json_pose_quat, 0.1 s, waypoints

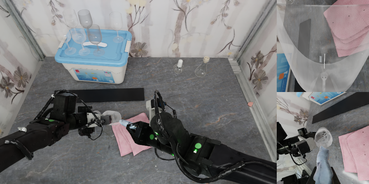R 229 28 172, 49 71 -51, 16 -65 -75, 21. L 317 164 77, 49 -52 -70, -83 -4 -55, 6. Camera -6 -2 712, 58 2 -81, 2 -100 -1
{"right": {"position": [0.229, 0.028, 0.172], "rotation": [0.420, -0.867, 0.037, -0.266], "gripper": 0.021}, "left": {"position": [0.317, 0.164, 0.077], "rotation": [0.013, -0.610, 0.691, -0.387], "gripper": 0.006}}

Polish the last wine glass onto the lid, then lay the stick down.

{"right": {"position": [0.229, 0.028, 0.169], "rotation": [0.421, -0.867, 0.037, -0.264], "gripper": 0.000}, "left": {"position": [0.315, 0.164, 0.076], "rotation": [0.013, -0.614, 0.688, -0.387], "gripper": 0.000}}
